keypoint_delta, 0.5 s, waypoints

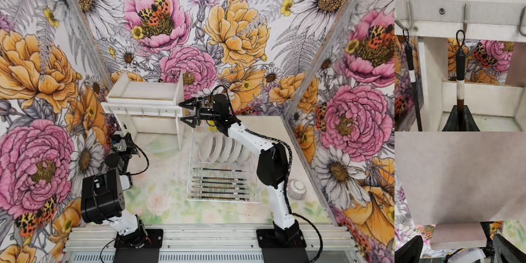R -70 543 584, -99 2 13, 2 100 -3, 87. L -336 650 530, 0 -14 99, 100 -4 -1, 6. Camera 873, 0 76 65, 100 0 0

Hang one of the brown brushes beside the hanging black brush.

R498503503500505501500496502 L500485502493481497506479497
